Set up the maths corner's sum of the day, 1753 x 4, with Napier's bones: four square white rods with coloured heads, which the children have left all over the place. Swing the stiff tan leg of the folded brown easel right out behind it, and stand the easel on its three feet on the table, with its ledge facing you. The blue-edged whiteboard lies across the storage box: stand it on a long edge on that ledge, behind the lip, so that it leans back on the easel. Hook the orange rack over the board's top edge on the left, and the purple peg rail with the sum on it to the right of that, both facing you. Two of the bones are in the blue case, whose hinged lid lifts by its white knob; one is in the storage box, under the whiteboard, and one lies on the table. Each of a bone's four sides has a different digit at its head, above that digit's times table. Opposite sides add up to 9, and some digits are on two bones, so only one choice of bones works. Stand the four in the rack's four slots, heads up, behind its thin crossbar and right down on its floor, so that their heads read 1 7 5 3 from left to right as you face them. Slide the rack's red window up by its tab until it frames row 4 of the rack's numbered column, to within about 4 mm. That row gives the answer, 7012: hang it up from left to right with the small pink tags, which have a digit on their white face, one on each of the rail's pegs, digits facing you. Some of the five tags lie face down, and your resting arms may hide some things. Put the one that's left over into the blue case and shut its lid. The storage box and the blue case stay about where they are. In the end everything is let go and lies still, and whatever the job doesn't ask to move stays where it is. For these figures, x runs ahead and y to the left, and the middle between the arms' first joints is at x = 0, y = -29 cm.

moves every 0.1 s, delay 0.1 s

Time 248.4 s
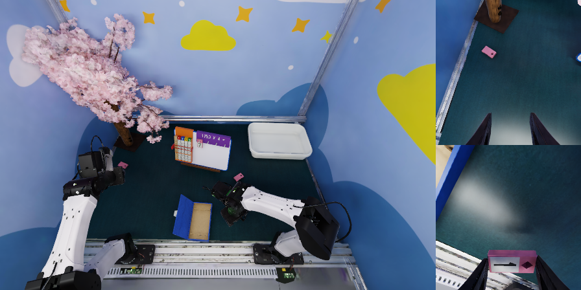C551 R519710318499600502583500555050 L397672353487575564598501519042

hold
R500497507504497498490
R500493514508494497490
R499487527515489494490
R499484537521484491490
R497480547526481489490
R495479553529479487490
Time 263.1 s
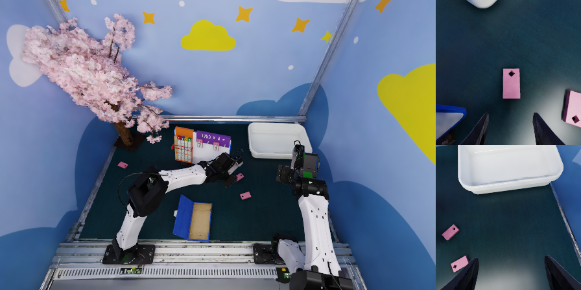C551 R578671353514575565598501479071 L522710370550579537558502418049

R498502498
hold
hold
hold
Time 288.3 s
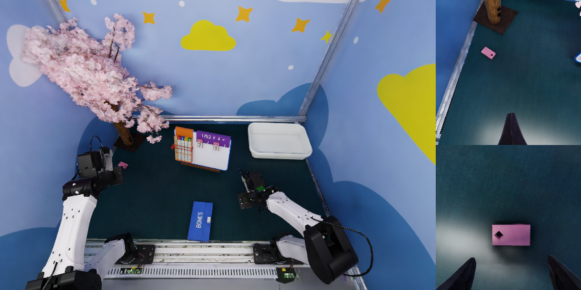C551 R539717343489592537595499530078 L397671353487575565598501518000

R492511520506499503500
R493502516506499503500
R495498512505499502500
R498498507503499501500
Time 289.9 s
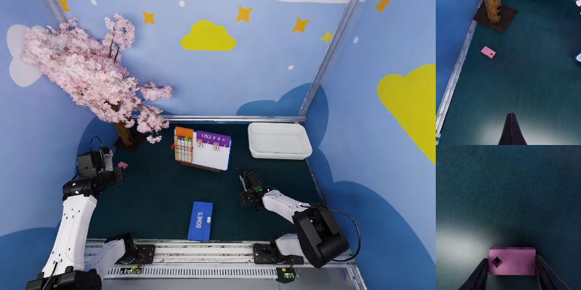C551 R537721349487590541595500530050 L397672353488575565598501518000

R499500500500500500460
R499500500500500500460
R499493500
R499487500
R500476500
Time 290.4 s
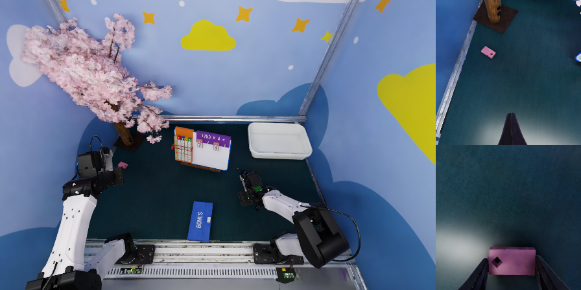C551 R537721348487590541595500530050 L397672353488575565598501518000

R499466501
R498465503
R499471501
R501484498
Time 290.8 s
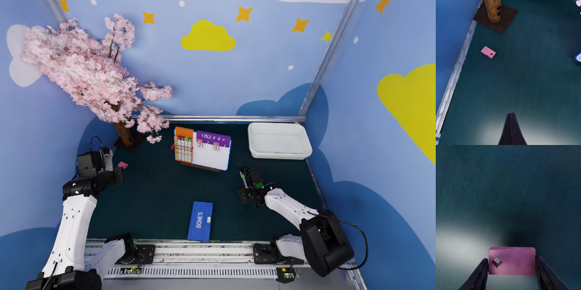C551 R537713349487590542595500530050 L397672353488575565598501518000

R501490497
R500492499
R499491501
R498490503
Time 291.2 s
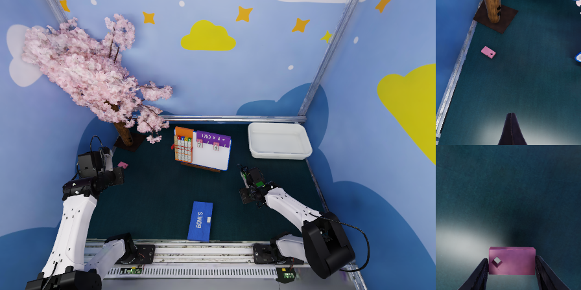C551 R538712348488591540595500530050 L397672353488575565598501518000

R498489504
R498491504
R499494503
hold
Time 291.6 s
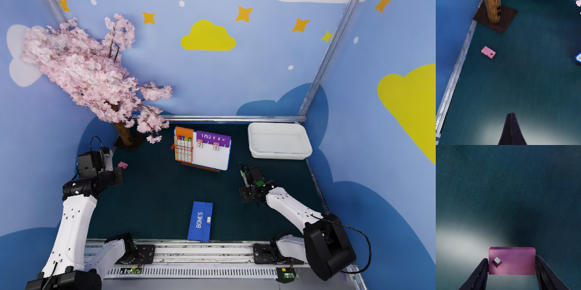C551 R537710349487590541595500530050 L397672353488575565598501518000

hold
hold
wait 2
R490494498497499505490 L511499498502503499500
R481488496494499510490 L522497497505506498500
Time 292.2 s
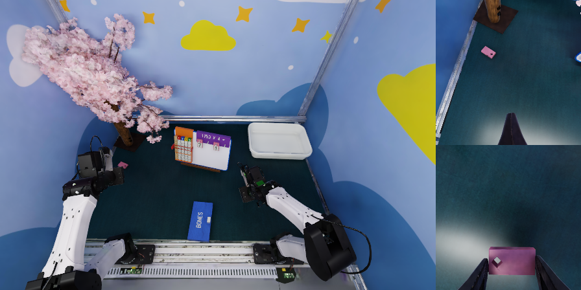C551 R537710348487590541595500530050 L397672353488575565598501518000

R465480491489498518490 L542494491510513494514
R453477485483498524490 L556495485513517491506
R444475478477498528490 L567497480515522487512
R441475473472498531490 L571497478516524484508
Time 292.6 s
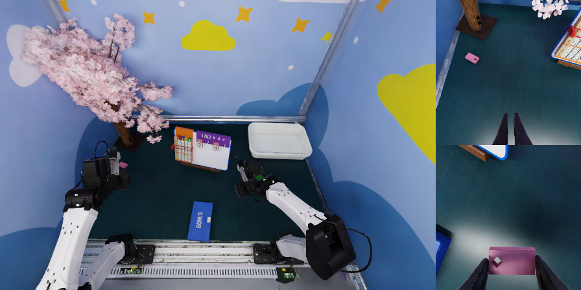C551 R527701349471589536593518532050 L410669349501568573600496502008

R441472470470498531490 L571499478516525482521
R441469469468498531490 L569499479515524481514
R442464470467498531490 L568498482515524480521
R443460472466497531490 L566494484516523479514
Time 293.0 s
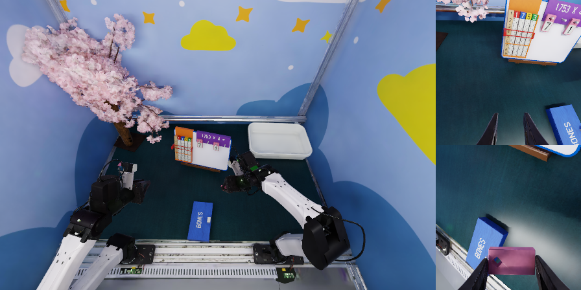C551 R510690344444581515582552526050 L433669340534553578594483470032

R446456474465496530490 L565489485516522477522
R447452475464495530490 L565483485517521476515
R452451476466494527490 L561477484517519475508
R456451477467492525490 L558472483517517474500
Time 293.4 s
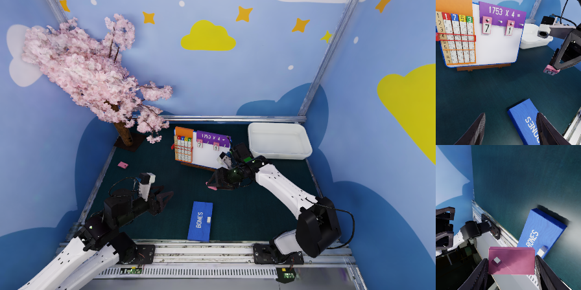C551 R494675339422562492562578509050 L456670332566535567575473440057

R466460481474492520490 L545471487515512477500
R474469485479493515490 L536472492512508480500
R485482489485495510490 L519478499508502485500
R491491493490496506490 L508483502505499489500
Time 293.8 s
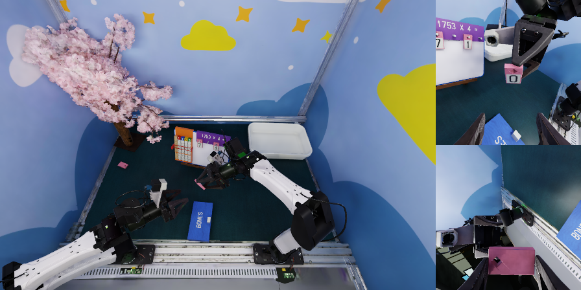C551 R485663335413543476546589493050 L471666326581516556558469425057

R494497496494497504490 L501489502503498492500
R495500498496498503490 L500495501502499495500
R495501499497498502490 L500499500501499497500
R496501498497498502490 L500502500
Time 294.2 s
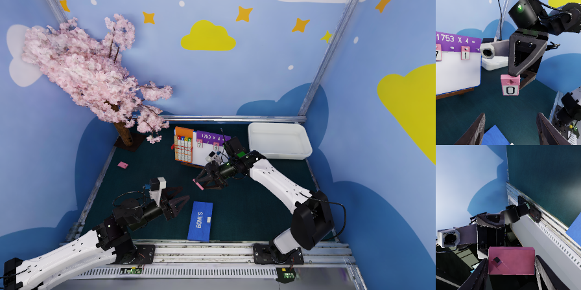C551 R484661334412540473543590490050 L472662326581508558557468424057

R497502498497498501490 L500502500
R498501499
hold
hold
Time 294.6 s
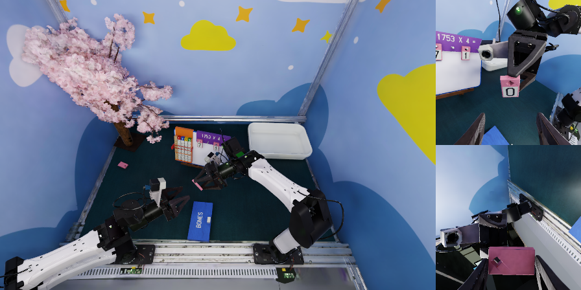C551 R483662334412538471543590488050 L472662326581507558557467425057

hold
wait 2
L509503506499500500500
L518504512498500500500
L525506517
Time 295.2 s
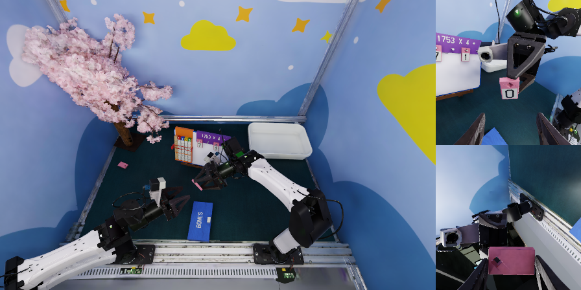C551 R483662334412537471542590488050 L473662327581507558557467425057

L526502518498500499500
L520490515501500496500
L516479512503500494500
L510475507504500493500
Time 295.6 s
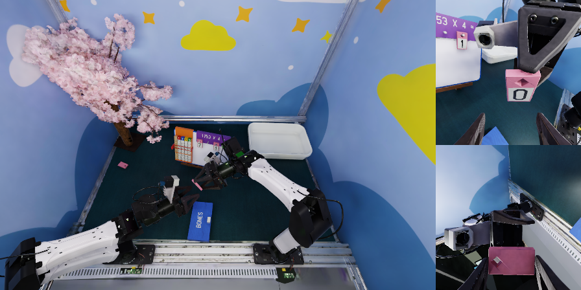C551 R483662334412537471542590488050 L480670332580515558559466427057

L506476504504500494500
L504481502503500495500
L503485503502500497500
L502487503
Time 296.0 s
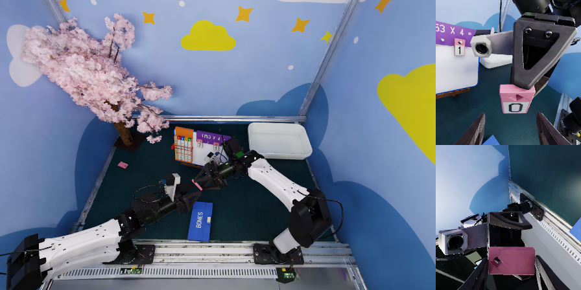C551 R483662334412537471542590488050 L481668333581511558558465426057

L502488503
L502491502
L502496501
hold
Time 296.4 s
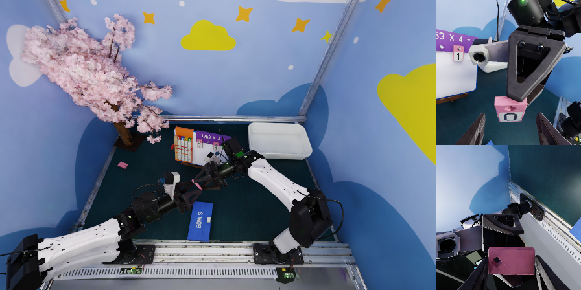C551 R483662334412537471542590488050 L482664333581508558557465426057

hold
hold
hold
hold
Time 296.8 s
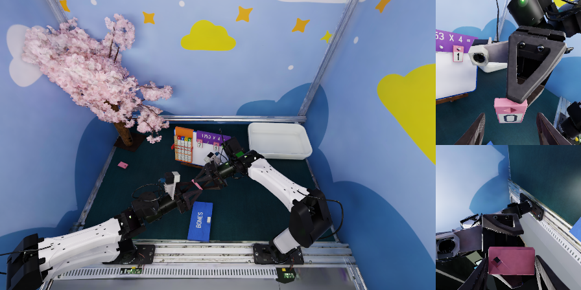C551 R483662334412538471542590488050 L482664333581509558557465426057

hold
hold
hold
L499499500500500500460
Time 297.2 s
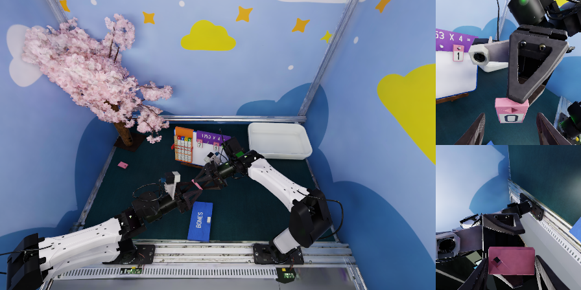C551 R483662334412538471542590488050 L482665333581509558557465426057

L499500500500500500460
L500500500500500500462
L500500500500500500473
L500500500500500500473
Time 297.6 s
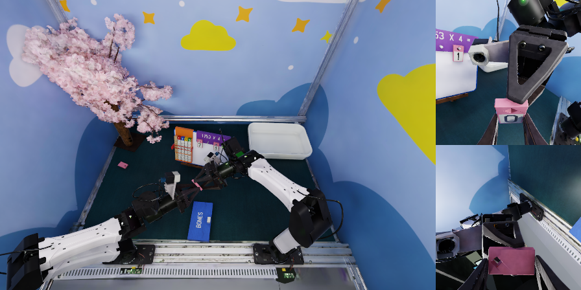C551 R483662334412538471542590488050 L482664333581509558557465426027

L500500500500500500473
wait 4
R500500500500500500514
R500500500500500500514
R500500500500500500513
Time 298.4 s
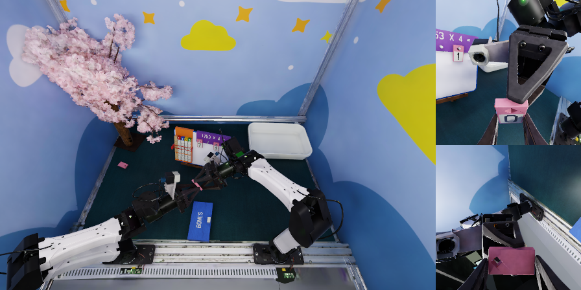C551 R483662334412538471542590488056 L482664333581509558557465426027

hold
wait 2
R509497503
R519493506
R525491508501500499500
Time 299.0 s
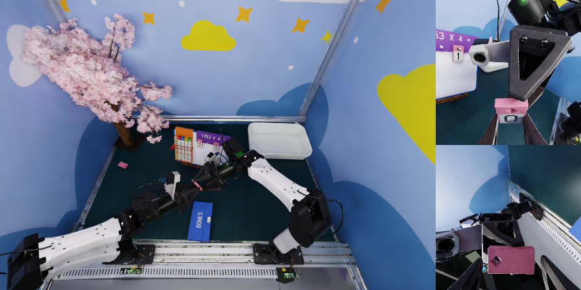C551 R483662334412538471543590489063 L482664333581509558557465426027

R529491508
R525497502501501497500 L501502509498497503490
R522502498502502496500 L503503519497494507490
R525506499505505492500 L505507538494489513490
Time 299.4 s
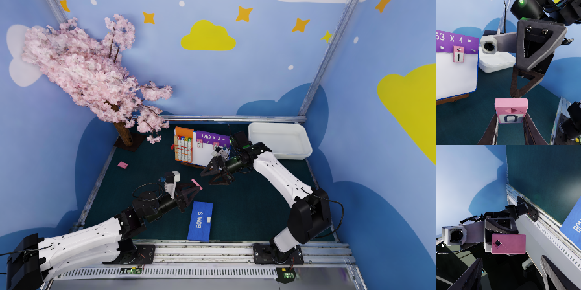C551 R491659338413541474544589491063 L483663334580509559558465426027

R531506503510508489500 L505516552490485519490
R544509507515512483500 L504524564488482525490
R554514509518515479500 L502529568486480528490
R563521511519517474500 L500530570486479529490
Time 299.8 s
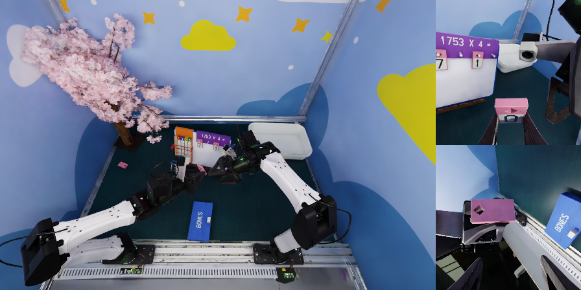C551 R499660340416552487553585496063 L487663353568526569573469439027

R568525512519517472500 L499533569486479530490
R572525512518517470500 L496537563486479531490
R575525511518518469500 L493539556486480530490
R578523510518518468500 L489536540487483526490
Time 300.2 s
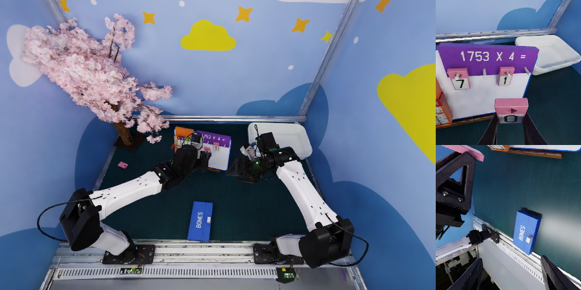C551 R519664345431571514572569501063 L492667377544547577590483459027

R580521509517517467500 L486532528489486522490
R581518509517517467500 L484527512492491517490
R582516509517517467500 L485521502494494512490
R581514510518517467500 L487518497495496509490
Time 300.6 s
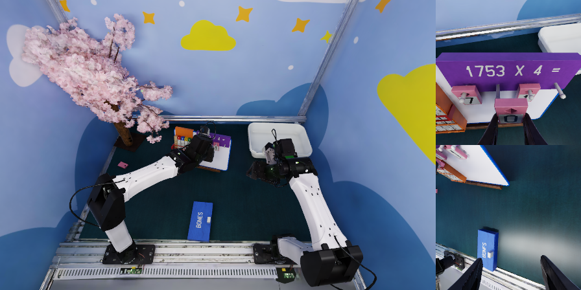C551 R542669348460583538589545496063 L492672387526558577596495471027

R581509512519516467500 L491514498496497507490
R574504513519515469500 L493512499497498505490
R568500514518513470500 L494512499498498505490
R553497512515510476500 L495512499498499504490
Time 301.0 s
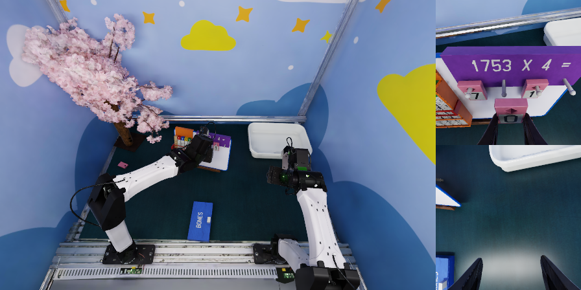C551 R564673349493583556597518485063 L490673387523560576596498473027

R541496510512508481500 L496510499498499503490
R526496507509505488500 L498507499
R515496505506503493500 L499505499
R509497503505503496500 L499502499
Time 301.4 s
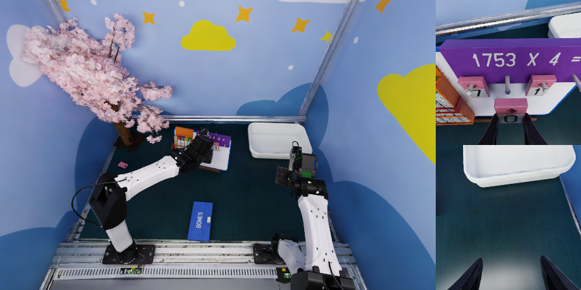C551 R575672351509577563598503481063 L489675387520562576596500474027

R507498502504503497500
R506499501503503498500
R505500501503503499500
R504500500502502499500
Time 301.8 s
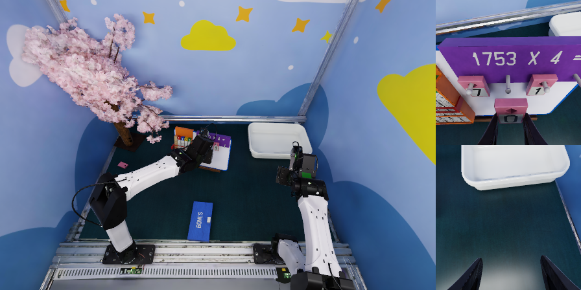C551 R576672352512576564598501481063 L489676387520562576596501474027

R504500501
R503499501
R501500500
hold
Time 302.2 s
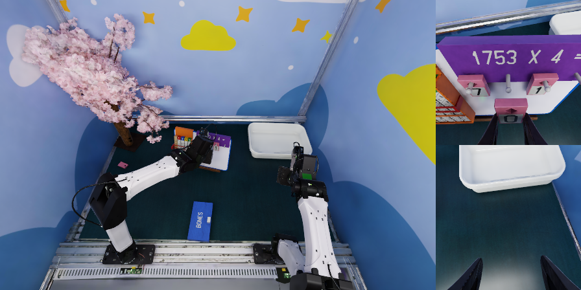C551 R577672352513575565598501479063 L489676387520562576596501474027

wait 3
L501500502
L501501505
L501502507501500499490
L502502509502500499490
L504502507
L505503505
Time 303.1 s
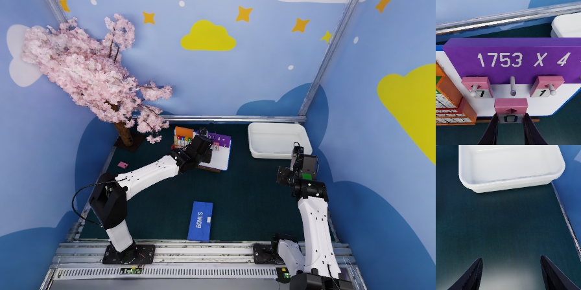C551 R577672352513574565598501479063 L488676388519562576597501475027

L504503504
L504502503
L504503503
L503503503
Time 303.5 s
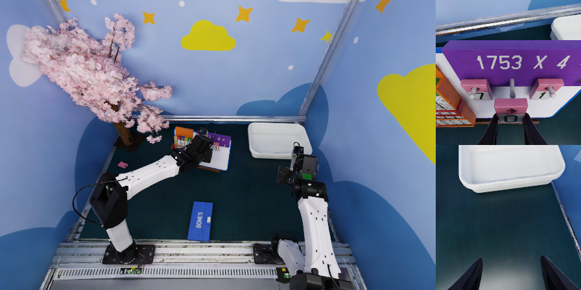C551 R577672352513574565598501479063 L488676389520561576597500475027

L503503502
L502501501
hold
hold
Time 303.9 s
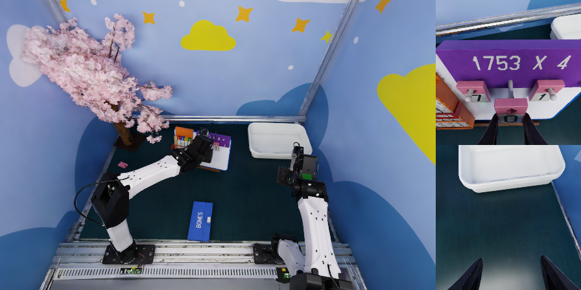C551 R577672352513575565598501479063 L489677389520561577597501474027

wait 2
L501501501
L501501503
L502502505
L502501507
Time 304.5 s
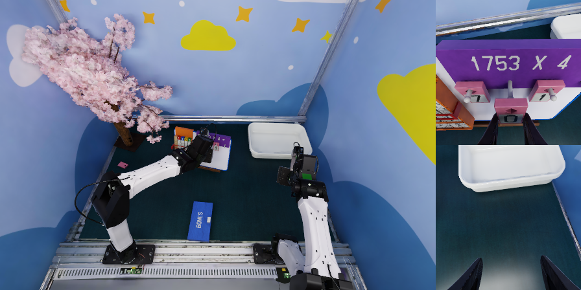C551 R577672352513575565598501479063 L489678390520561576597501474027

L502498506
L502498506
L502498505
L501498505
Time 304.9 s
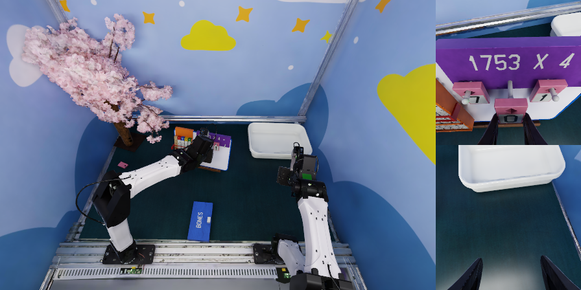C551 R577672352513575565598501479063 L489678390520561576596501474027

L501498505
L501498505
L500498504
L499499502
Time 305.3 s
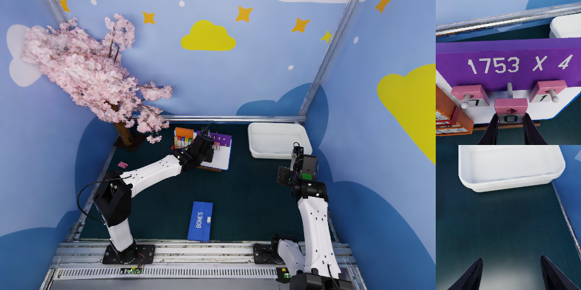C551 R577672352513575565598501479063 L490678391521561576596500474027

L499498499
L498498499
L498498499
L499498499
L499498499
L499498499
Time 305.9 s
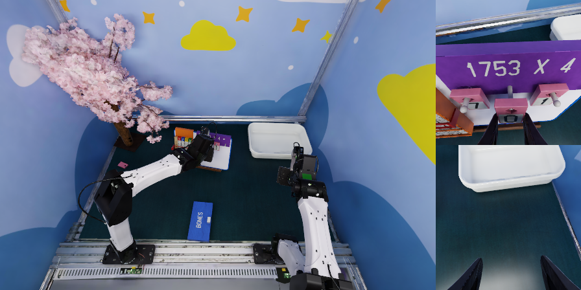C551 R577672352513575565598501479063 L490678391521561576596500474027

L499498499
L499498499
L499498499
L500499503500499500490
L501500505500498500490
L503500509500497500490
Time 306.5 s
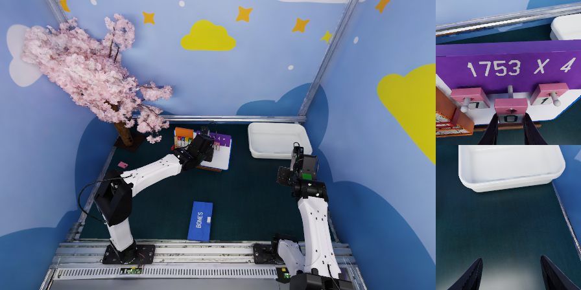C551 R577672352513575565598501479063 L490678391520561576597500474027

L504503511501496500490
L504502509501497500490
L502501506
L502500504
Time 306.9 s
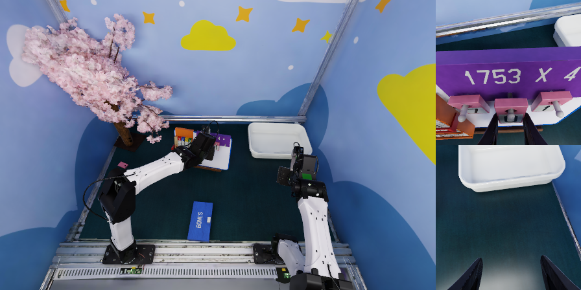C551 R577672352513575565598501479063 L490678393518562576597502476027

L502501503
L502501503
L502501503
L502501503
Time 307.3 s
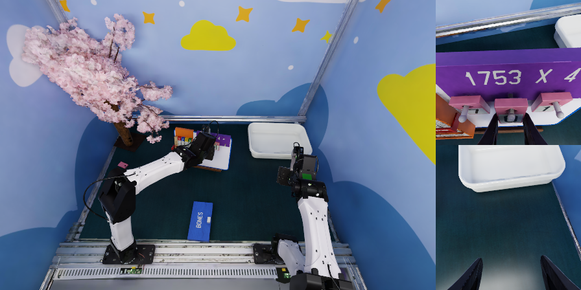C551 R577672352513575565598501479063 L490678394517562577597502476027

L502500502
L502499502
L502498502
L502499501
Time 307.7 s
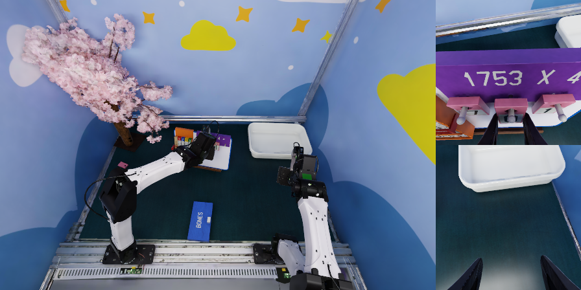C551 R577672352513575565598501479063 L490678394517562577597502477027

hold
hold
hold
L501500500500500500514
L501500500500500500508
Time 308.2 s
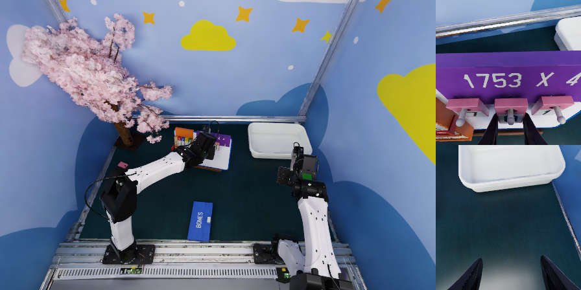C551 R577672352513575565598501479063 L491678394517561577597501477027

L501500500500500500507
L500500499
hold
hold
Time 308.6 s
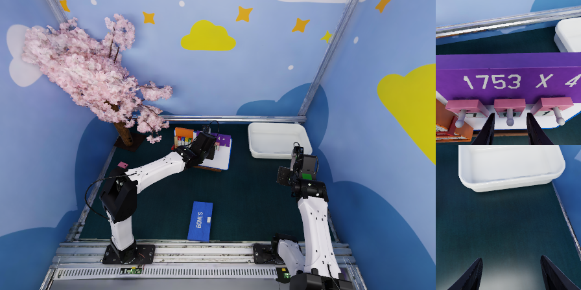C551 R577672352513575565598501479063 L491678394517561577597501477035

hold
L498494491
L496489484
L491481473
L487473463
L474474462498499504500
L463482466496498508500
